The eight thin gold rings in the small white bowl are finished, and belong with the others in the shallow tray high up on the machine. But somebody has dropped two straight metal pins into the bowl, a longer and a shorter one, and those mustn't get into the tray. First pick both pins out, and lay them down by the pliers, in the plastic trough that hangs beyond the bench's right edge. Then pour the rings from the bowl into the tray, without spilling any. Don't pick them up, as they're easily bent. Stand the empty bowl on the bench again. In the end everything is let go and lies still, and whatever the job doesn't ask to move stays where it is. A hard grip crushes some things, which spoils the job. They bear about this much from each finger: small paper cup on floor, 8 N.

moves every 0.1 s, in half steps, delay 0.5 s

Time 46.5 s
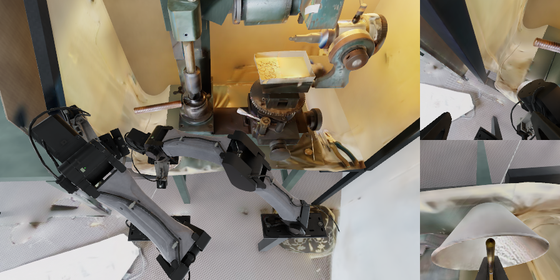C558 R456686345492592539400491500005 L427623320466572561588501548092

R497458492501500508500
R499476492
R500488494
R500488494
R500488496
R500488496
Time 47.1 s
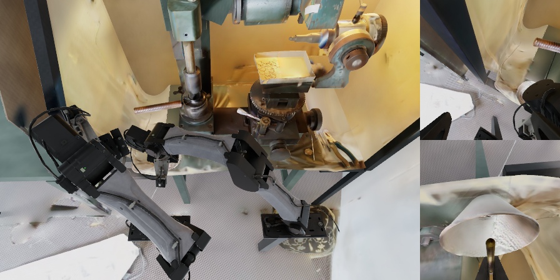C558 R456680345489591540401488501005 L427623320466572561588501548092

R500488494
R500488496
R500488496
R500488494
R500488496
R500488496
R500488496
R524474496494506506500
R550458500487512507500
R577452494483522509500
R593454489481528509500
R597468486481532507500
R594476479481534507500
R590480479481536507500
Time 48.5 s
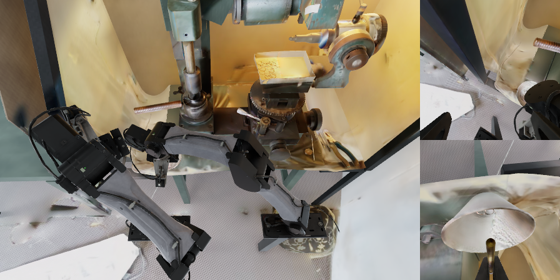C558 R457679344489591540401487501005 L427623320466572561588501548092

R588480481483538509500
R588478483485540509500
R590476481485540509500
R584478482487538509500
